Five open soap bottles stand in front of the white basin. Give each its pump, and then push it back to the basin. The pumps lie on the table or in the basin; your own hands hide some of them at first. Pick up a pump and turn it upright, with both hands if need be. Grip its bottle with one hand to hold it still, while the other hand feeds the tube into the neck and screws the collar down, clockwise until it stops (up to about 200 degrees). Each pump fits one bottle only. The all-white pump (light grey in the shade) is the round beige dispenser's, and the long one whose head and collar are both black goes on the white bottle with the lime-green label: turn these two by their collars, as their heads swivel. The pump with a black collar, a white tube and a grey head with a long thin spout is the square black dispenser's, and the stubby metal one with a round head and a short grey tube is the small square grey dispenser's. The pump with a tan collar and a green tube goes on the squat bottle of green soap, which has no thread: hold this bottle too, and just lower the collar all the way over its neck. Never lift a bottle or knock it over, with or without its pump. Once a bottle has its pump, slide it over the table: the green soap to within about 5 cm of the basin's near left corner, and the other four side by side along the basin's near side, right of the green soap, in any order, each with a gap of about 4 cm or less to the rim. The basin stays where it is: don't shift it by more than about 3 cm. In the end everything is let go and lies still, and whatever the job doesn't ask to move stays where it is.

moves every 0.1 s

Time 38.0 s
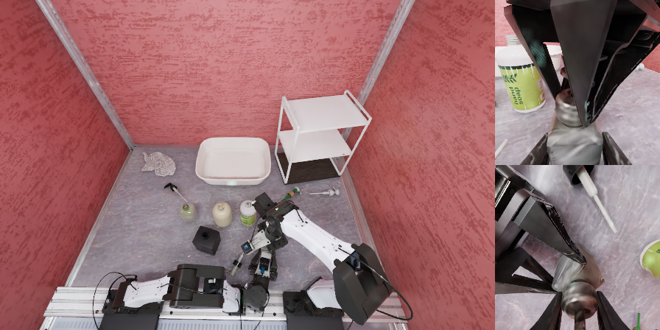C551 R518704321490599502451493587034 L519710319525499597597500475048

R499510509498487489490
R500511508499488492490
R501513507501489495490
R502514507501492497490
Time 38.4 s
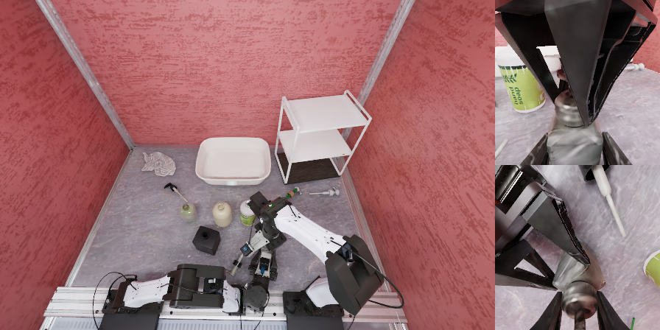C551 R519705321496600499443499582034 L519710319525499597597500475048

R502516506501494497490
R502516506501496497490
R502516506501497497490
R502516506501497497490
R502516506501497497490
R502516506501497497490
R502516506501497497490
R502516506501497497490
R502516506501497497490
R502516506501497497490
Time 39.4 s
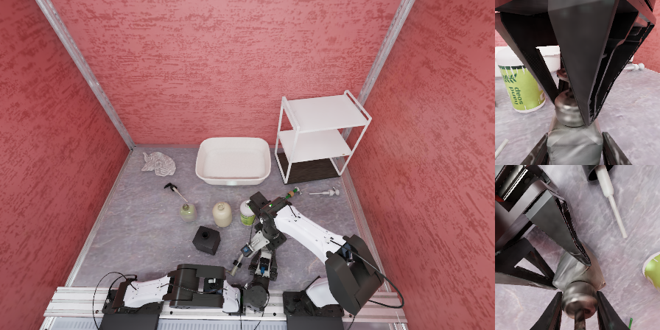C551 R519705321496600499441499581034 L519710319525499597597500475048

R502516506501498497490
R502516506501498497490
R502516506501498497490
R502516506501498497490
R501517503500505498506
R500517501500513498500
R500517500500513498500
R501517501499531497500
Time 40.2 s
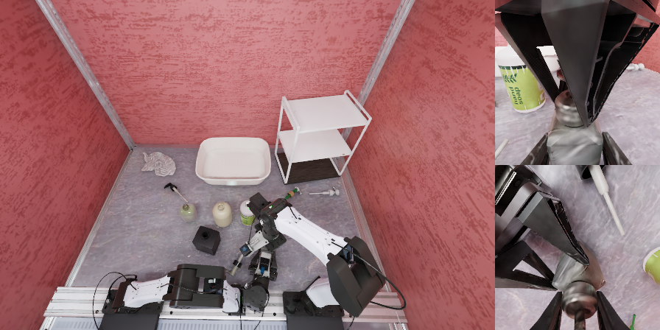C551 R518705321497600501448497585034 L519710319525499597597500475048

R501517501498548498500
R501517501497563498500
R501517501497570499500
R501517501496574499500
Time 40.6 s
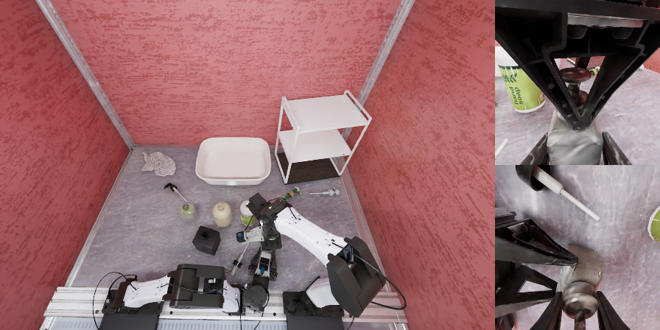C551 R518705322497600503499497600034 L519710319525499597597499475048

R501516501496576499500
R501516500496577499500
R501516500496577499500
R501516500496577500500
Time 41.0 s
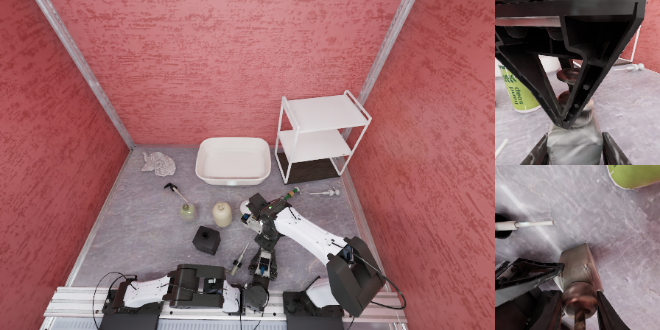C551 R518705323498600504557498582034 L519710319525499597597499475048

R501516499495577500500
R501514500496576500500
R501512500496576500500
R501511499496556499500
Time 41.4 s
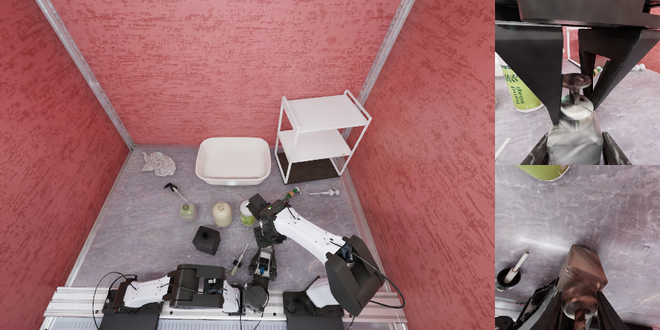C551 R518706324499600504599500517034 L518710319524499597597499476048

R501512499496536499500
R501511499497519499500
R501511499497511499500
R501511499497507499500
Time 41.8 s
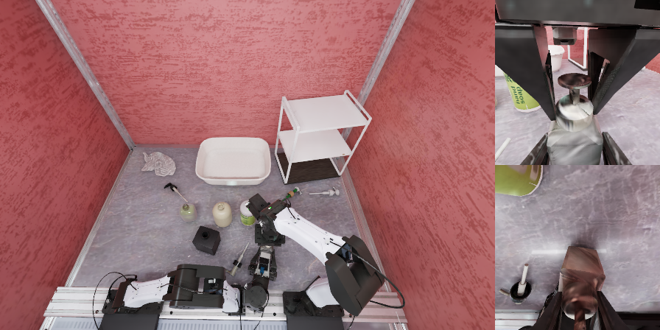C551 R518706324499600504600501497034 L518710319524499597597499476048

R501511499497505499500
R501511499497503498500
R501511499497503499500
R501511499497503499500
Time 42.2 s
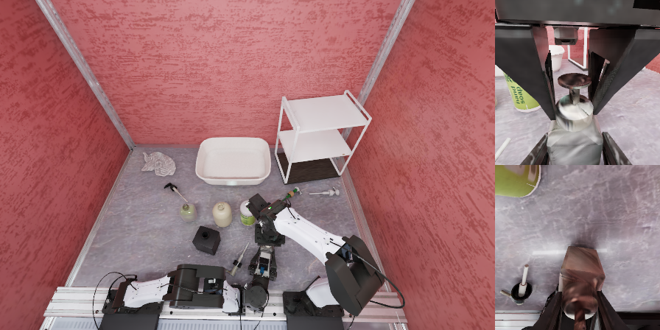C551 R518706324499600504600501495034 L518710319524499597597499476048

R501511499497502499500
R501511499497502498500
R501511499497502498500
R501511499497502499500
R501511499497519499500
R501511499497537499500
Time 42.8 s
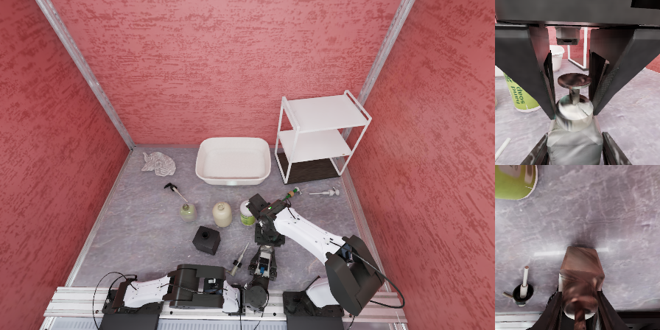C551 R518706324500600504599501487034 L518710319524499597597500476048

R501511499496551500500
R501511499496559500500
R501511499496562500500
R500511499496565500500
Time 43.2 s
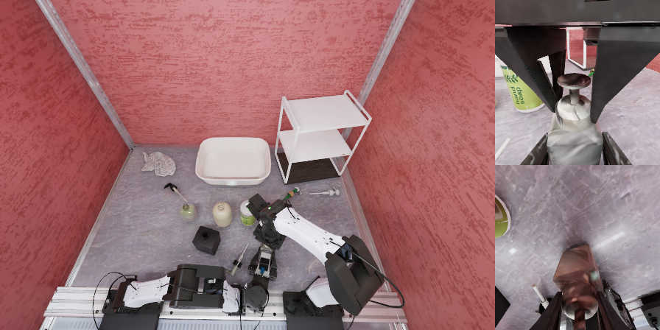C551 R519706324501600503585501447034 L518710319524499597597500476048

R500511499497567501500
R499511500497569501500
R499511500497553501500
R499510500497537501500
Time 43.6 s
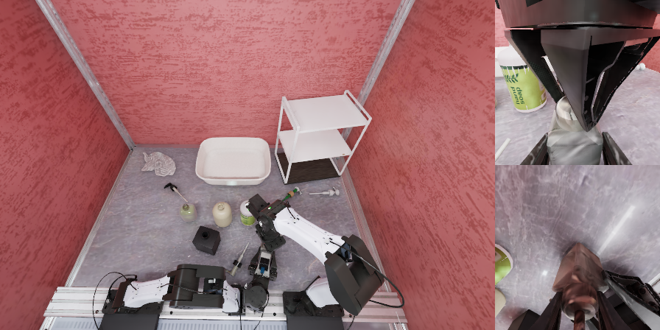C551 R520706323502600503546502411035 L518710319524499597597500476048

R499510500497525501500
R498510499497520501500
R498510499497517501500
R498510500497514501500
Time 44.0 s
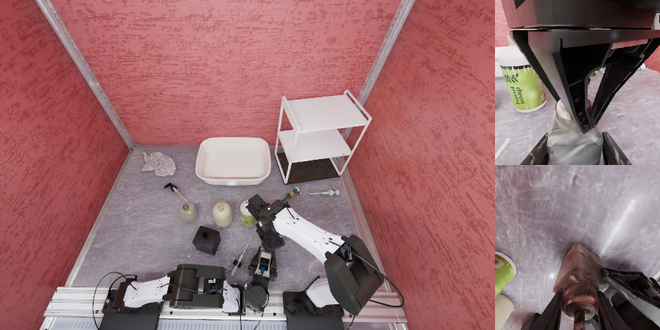C551 R520706323502600502538502407035 L518710319524499597597500476048

R498510500497513501500
R498510500497511501500
R498510499497511501500
R498510500497510501500
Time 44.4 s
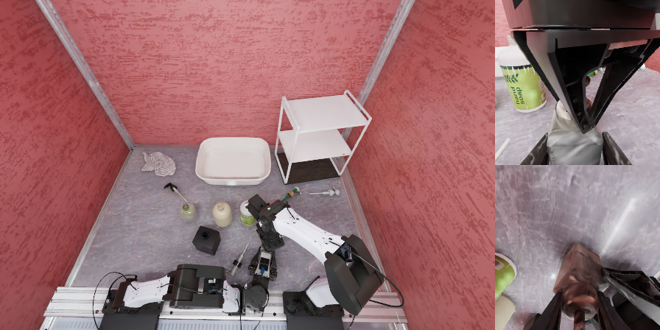C551 R520706323502600502536502407035 L518710319524499597597500476048

R498510500497510501500
R498510500497510501500
R498510500497510501500
R499505500499505500514
R500500500500500500511 L501499500
R500499501500498500507
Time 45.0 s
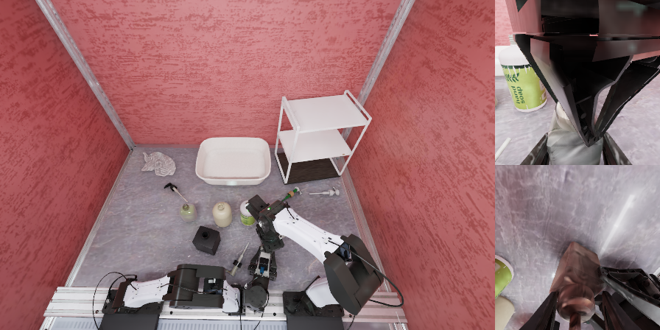C551 R520707322501600501534500406046 L518710319524499597597499476048

R501498504
R502495503501494499500
R503492502501489499500
R503489501500486498500
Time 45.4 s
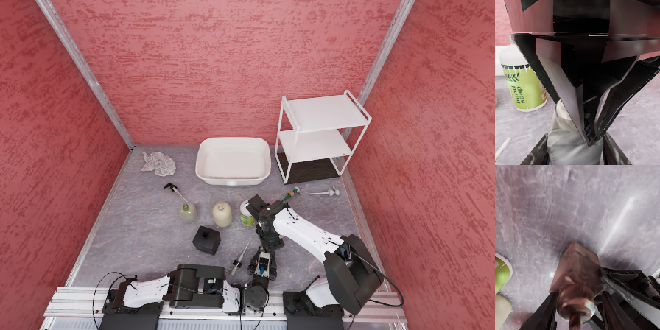C551 R520707322501600500539500408046 L518710319524499597597499476048

R504487500500484498500
R504479500500482498505
R505472500500480498505
R503463504502478498517 L500500504
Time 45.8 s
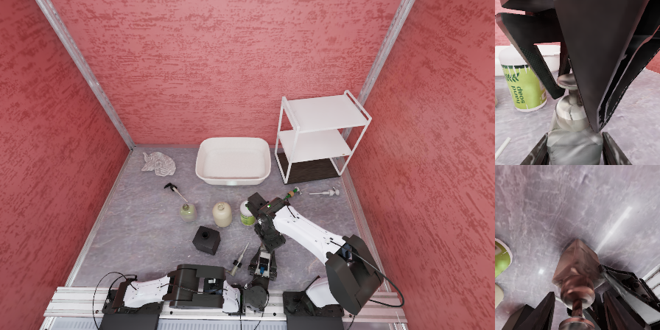C551 R519703323502600500553499415054 L518710319524499597597499476048

R504458504503477498515 L501500508501499501490
R515463511506479497500 L502500516500497502490
R527470519509482495495 L503500523500495501490
R539477524511486492495 L503500532500493500490
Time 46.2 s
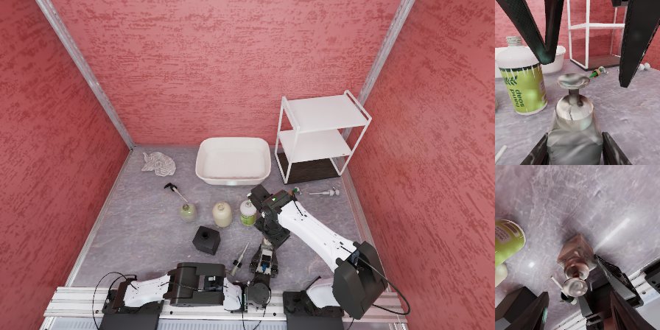C551 R522694325502600504567502426062 L519710323521500598598502479048

R543479528513488491500 L503501537500492499490
R543479527515488490500 L504501537501492498490
R544478526517488490500 L505501535501492498490
R545478524517488489500 L505501534501493498490
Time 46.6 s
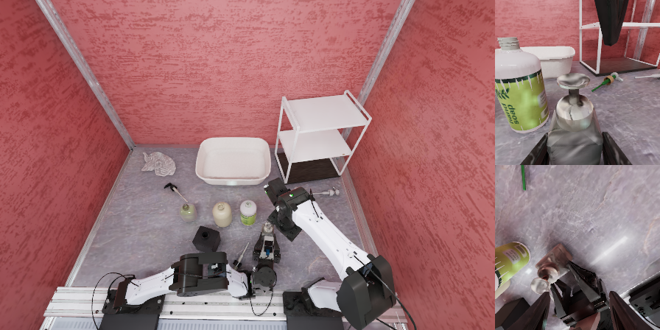C551 R534689331507599515573506432060 L520710335511499599599501489048

R546480524517489489500 L504501535500492500490
R545480524518489488500 L503502536500492500490
R544479523518490487500 L503500536500492499490
R543476523519490487500 L502503536500492500490
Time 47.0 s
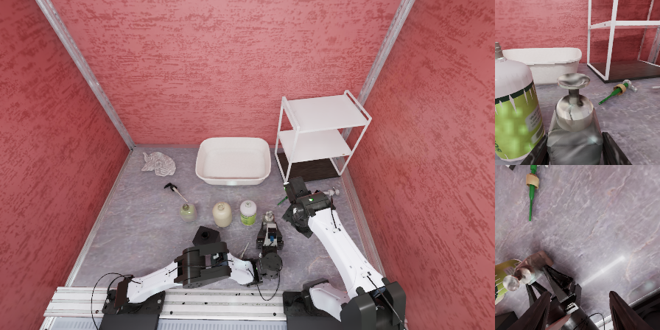C551 R547685335513595528578508438060 L522709346502500600600502498048

R542475524519490487500 L502504535500492500490
R542474523519491486500 L502503535501491499490
R541473523519491486500 L503501535501491498490
R540472522519491485500 L502503536500491499490
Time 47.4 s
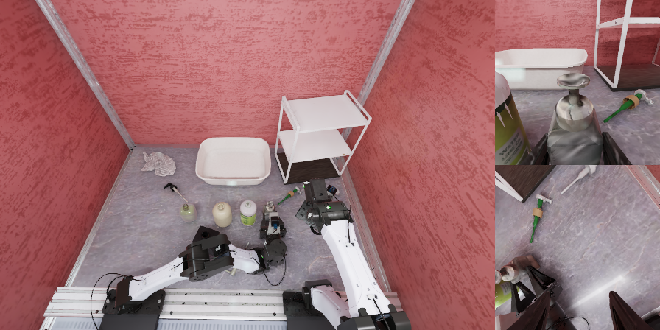C551 R560680338519589542582510444060 L524710357494499600600501506048

R539470522519491485500 L500503536500491500490
R537469522519491485500 L500501536500491500490
R536468522519492485500 L500501535501490499490
R534467521519492485500 L500501535501490499490
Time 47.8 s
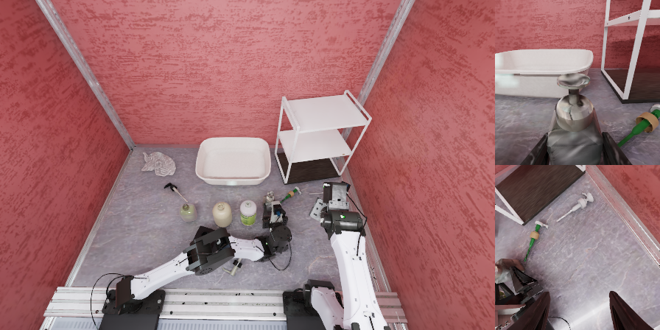C551 R571675341526580554586507449060 L525710369485499599599501515048

R533466521520491485500 L500502534500490499490
R523470518516493488500 L498503523500493501490
R521470517516493488500 L498501519500494500490
R519470517515493489500 L498502515501495499490
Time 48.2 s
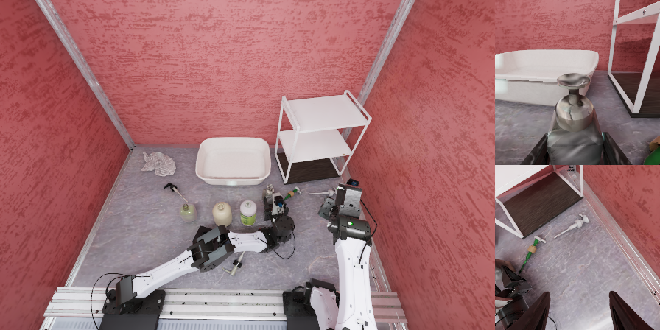C551 R578671343529572563589505454060 L525710377478500598598502522048

R522471515515495489500 L500501514501495498490
R517472513513496490500 L498501511501496498490
R514475512512497491500 L496500509501496498490
R514477509511498492500 L495501507501497498490
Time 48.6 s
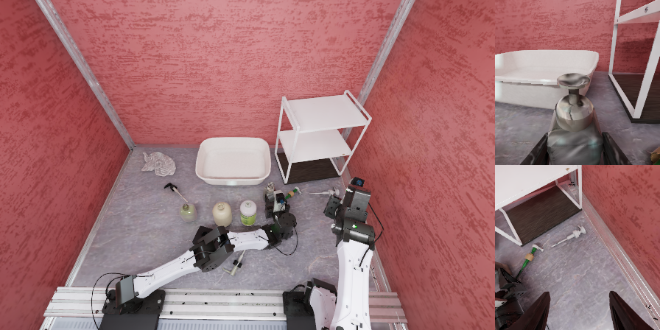C551 R582669344530567568590503457060 L526710380476500597597503524048

R516478507510499492500 L496500506502497497490
R515478507510500492500 L496500505502498497490
R514477507510500492500 L496500506502498496490
R514478507510500492500 L496500506502498496490
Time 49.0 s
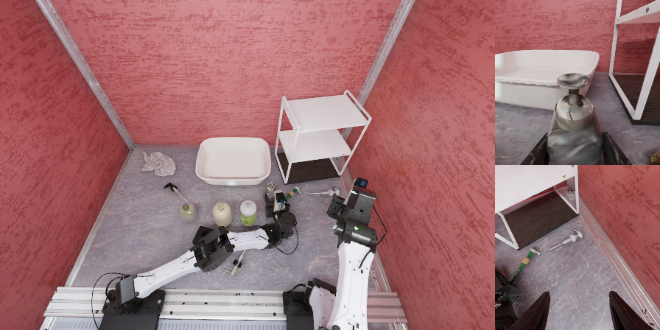C551 R585668344533564569590502456060 L526710381476499597597502524048

R515478506510500493500 L496499507502497496490
R512479506509500493500 L496500506502498496490
R509480506508500494500 L496500504502498497490
R506480507508500494500 L496500503501498497490
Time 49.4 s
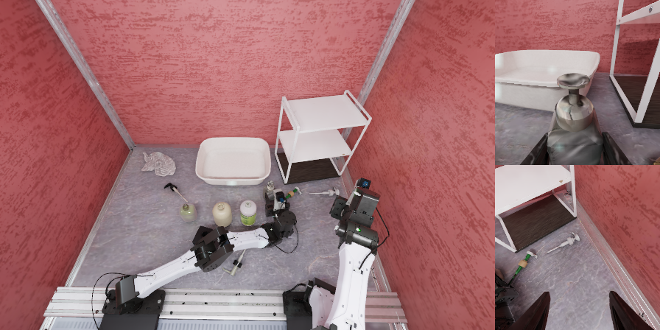C551 R587667344534563570590501456060 L526710382475499597597502525048

R506481506507500495500 L497500502502498497490
R506481506507500495500 L497499502502498497490
R506481506507500495500 L497499502501499497490
R506482506507500495500 L498499501
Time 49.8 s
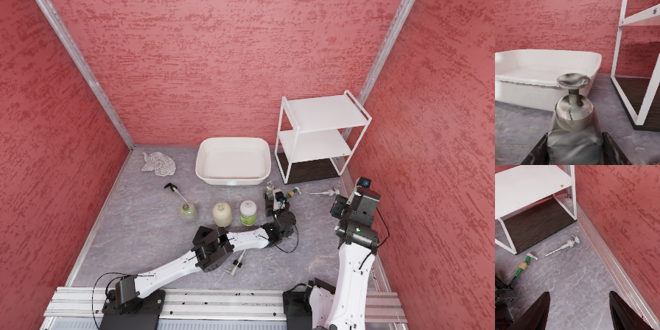C551 R587666345534560572590500457060 L526710382474499596596499526048

R505486504505500496500 L498499501
R503490503504500498500
R502494502
R501496501
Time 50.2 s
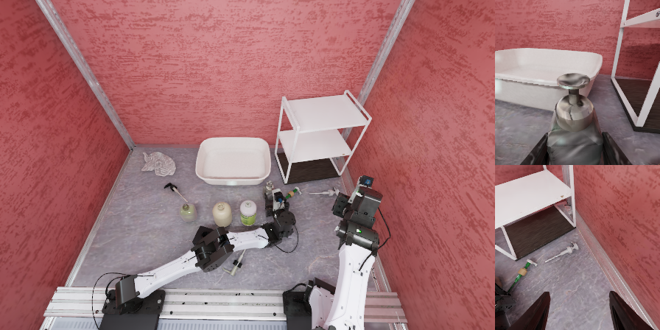C551 R588663346536556574590500457060 L526710382473499596596497526048

R500498500
hold
hold
hold
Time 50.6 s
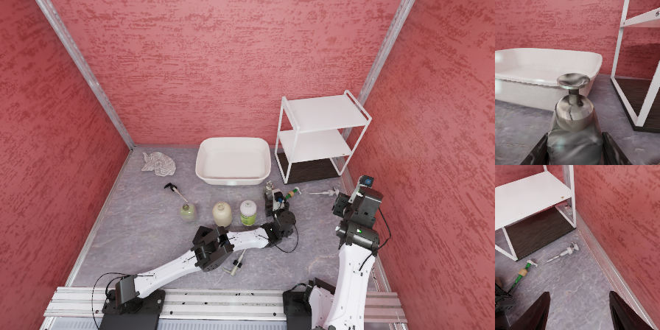C551 R588663346536556575590500457060 L526710382474499597596497526048

hold
hold
hold
hold
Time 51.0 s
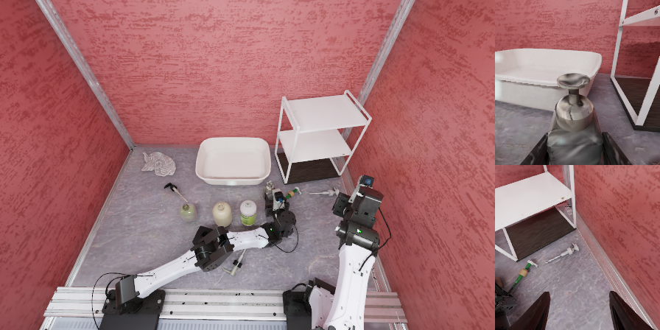C551 R588663346536556575590500457060 L526710382474499597597498526048

R493503501498495502500 L500500500500500500516
R485505502497490504500 L500500500500500500516
R480508503496485505500 L500500500500500500515
R478512503494483506500 L502497499
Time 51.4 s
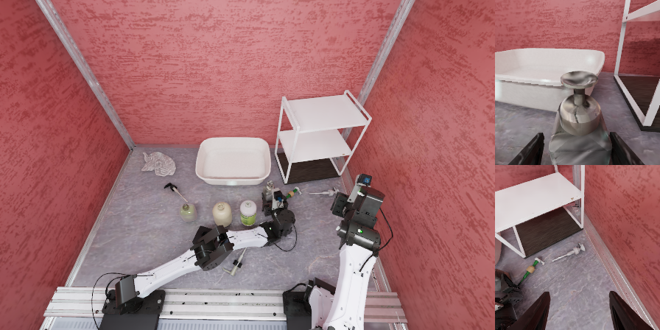C551 R585662347528556578593502465060 L524711383473500596596501527063

R476515503493482507500 L505490492
R474516503493481508500 L506484488501500498500
R473516503494480508500 L506474484
R472516502494480508500 L508462479501500497500
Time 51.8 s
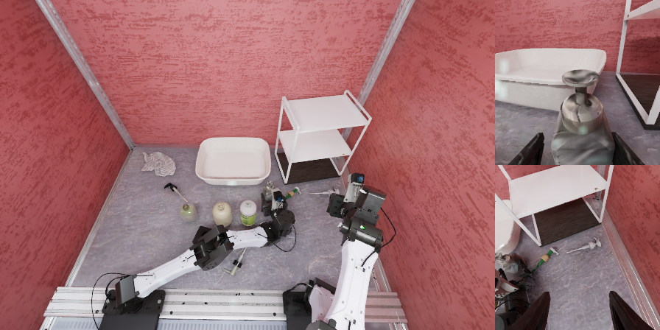C551 R579664348512561579598506481060 L524711382472500596596503528063

R471515502494480508500 L512453474501501497500
R471515501494479508500 L514449471501502497500
R470515501495479508500 L510448485500503496473
R469516500495479508500 L504453500498503497473
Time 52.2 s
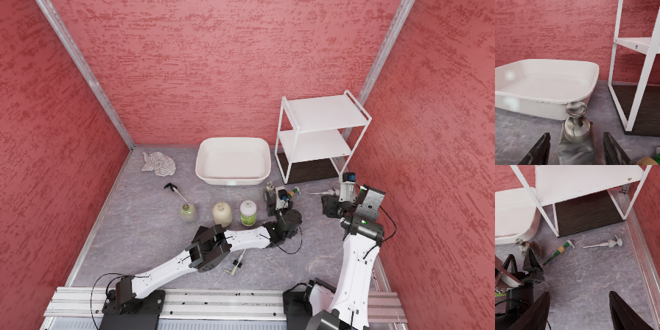C551 R573667349496563578599511496060 L527698376474500597597502526051

R469515498495481508500 L493462517496503497486
R469514497495482508500 L485470527494503497500
R472513497495485508500 L483478530494502497500
R468512496495484508500 L479483530492502496500
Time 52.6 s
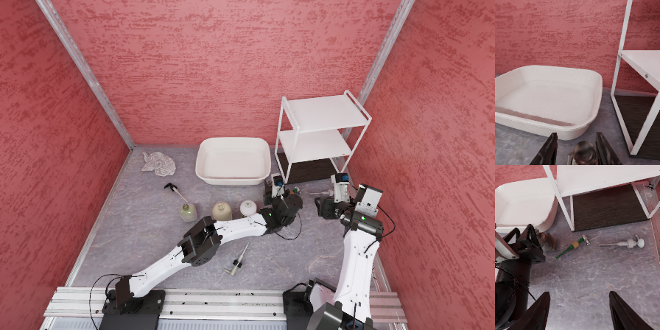C551 R567669349481564574598517511060 L523688383475505597597501525037

R465511495495483508500 L480486527491503495500
R466510494495484507500 L484485522491504495500
R464509493495483507500 L479483521490503492500
R463509491495482507500 L475484521489502491500
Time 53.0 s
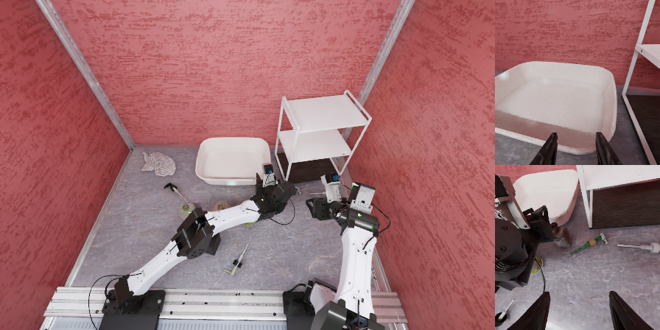C551 R559670349468564570595521524060 L515687392475515596597503525037

R466508491495484507500 L477486517490501491500
R465508490494484507500 L473490516489500491500
R464507489494483507500 L470494514488500491500
R466507489494484507500 L474495510488500491500
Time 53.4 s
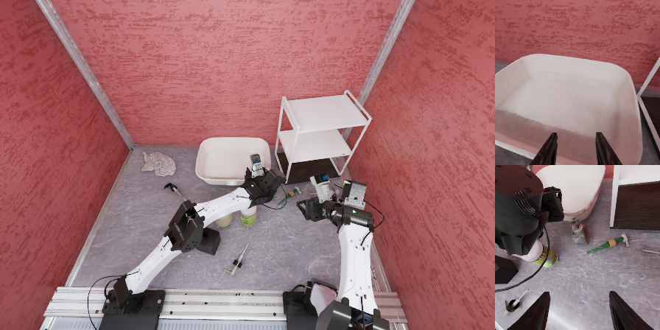C551 R549671348455564562589525539060 L503686399474529592596500527037

R466507488494484507500 L469497508487500491500
R466507487494483507500 L466501507486499491500
R467506487494484507500 L469503504486499492500
R468505486494483507500 L467504503486499492500
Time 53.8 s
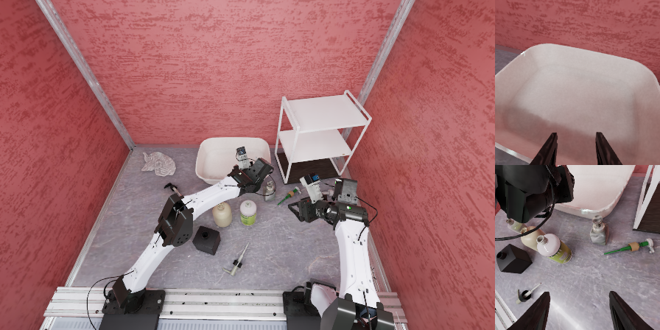C551 R541672346444563554581529551060 L491686403474543586595497531037

R467505485494483507500 L465506500485498492500
R468505485494484507500 L468505498485499492500
R468505483494483507500 L467503497486498491500
R469505483494483507500 L465504495485497491500
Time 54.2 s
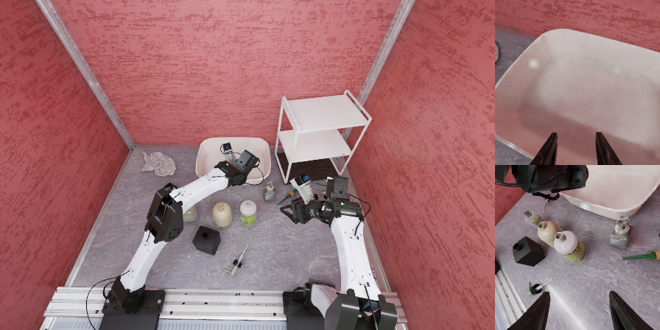C551 R533672344434561544572532562060 L478689404473558577594496535037

R470505483493484507500 L466504493485497491500
R470505482493484507500 L465504492485497491500
R469504482493483508500 L464505490484496491500
R471503482494484508500 L466505489485496491500
